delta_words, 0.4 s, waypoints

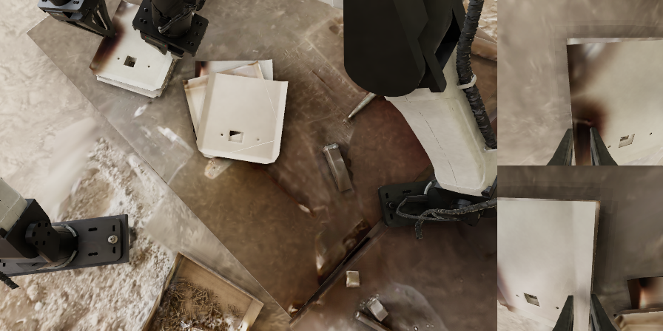R -149 478 321, -28 96 7, 91 29 -31, 16. L -278 482 368, 27 96 -8, 91 -28 -31, 17. Camera 516, -1 98 21, 100 1 0

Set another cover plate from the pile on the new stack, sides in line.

R left 23 up 13 away 10 tipaway 4 ccw 1 tipleft 6 close 1 L right 20 up 17 near 14 tipnear 2 tipright 5 close 1
